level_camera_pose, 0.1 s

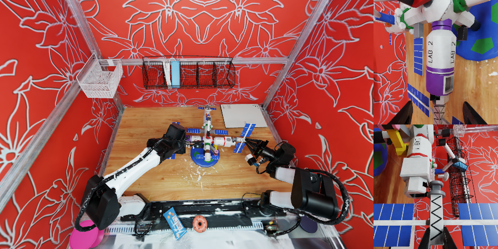R 330 682 452, -75 2 66, 2 -100 5, 16. L -14 670 448, 31 69 65, -1 69 -72, 61. Camera 863, 0 77 64, 100 -1 0
R582670363425502566502400505016 L496667362531569565499569428061

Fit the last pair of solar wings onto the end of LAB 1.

R582670363425502566502400506000 L499669362533568565497570428062
